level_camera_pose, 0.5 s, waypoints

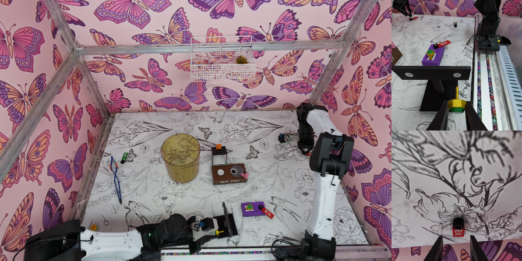R 509 850 577, 31 95 -11, 29 1 96, 31. L 50 789 193, 90 41 16, 18 0 -98, 21. Camera 887, -1 77 64, 100 2 0
R627713394531595489529501596031 L512697298590541516518500402021

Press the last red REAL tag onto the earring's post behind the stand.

R628718394530595490529500596032 L512697298590541516518500402011
